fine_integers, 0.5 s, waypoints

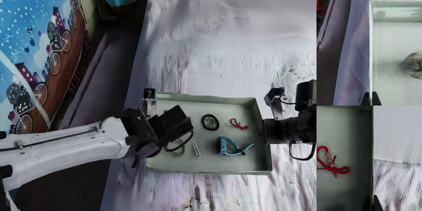R 337 -323 98, 34 13 -93, 16 -98 -8, 5. L 313 23 111, 60 12 -79, 11 -99 -7, 6. Camera 18 -39 698, 54 6 -84, 11 -99 0
33749,-32256,9785,-29742,-2214,-5448,498,31261,2259,11095,-28796,-1204,-9793,562

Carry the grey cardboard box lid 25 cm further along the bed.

47292,-34674,8908,-30026,-1635,-5844,132,46652,-313,10882,-28972,-255,-10291,96
